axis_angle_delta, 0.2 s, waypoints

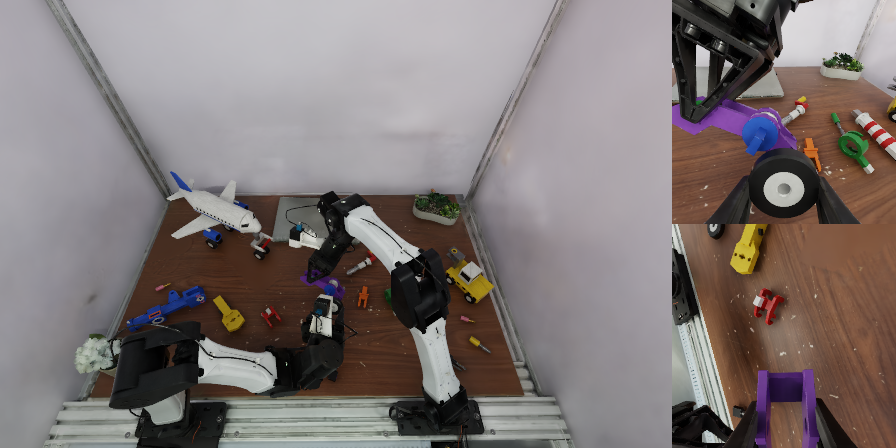R 316 -1 144, -27 51 -81, 83 -30 -47, 36. L 222 -52 132, 93 -28 -23, -27 -96 10, 47. Camera -120 -53 896, 63 -1 -78, -1 -100 1

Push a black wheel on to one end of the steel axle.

right position: 0.0 0.0 0.0; gripper: 2.2
left position: -0.2 -0.3 0.0; rotation: -0.33 0.13 -0.94 1.0; gripper: 3.4
